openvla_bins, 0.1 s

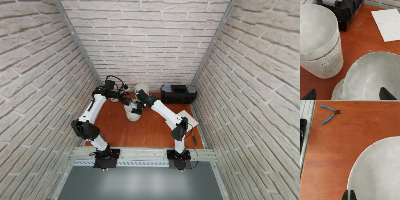R -145 98 704, -70 46 55, -2 -78 63, 2. L -185 -26 759, 75 12 65, 40 70 -59, 75. Camera 877, 1 -64 -77

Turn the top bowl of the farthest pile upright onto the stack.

128 128 128 128 128 128 0 131 130 135 129 128 128 93
